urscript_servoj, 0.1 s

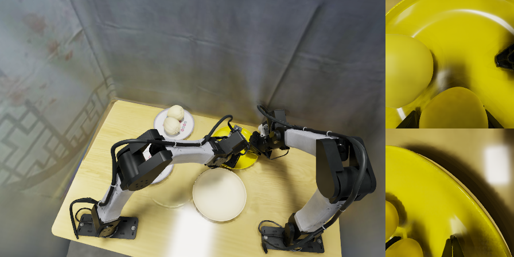R joints 10 101 51 -23 -24 35, 329 -182 17, 21 46 -86, -30 -81 -51, 0. L joints -59 123 83 -20 -17 -26, 303 -98 21, 50 -26 -83, -47 -88 -1, 62. Camera -129 24 855, 54 2 -84, 6 -100 1
servoj([0.1734, 1.7549, 0.8980, -0.3986, -0.4256, 0.6068]) # right
rq_move(255) # right
servoj([-1.0283, 2.1523, 1.4451, -0.3523, -0.2897, -0.4575]) # left
rq_move(83) # left

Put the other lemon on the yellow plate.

servoj([0.1733, 1.7481, 0.9050, -0.4126, -0.4256, 0.6067]) # right
servoj([-1.0416, 2.0531, 1.3958, -0.3353, -0.2994, -0.4698]) # left
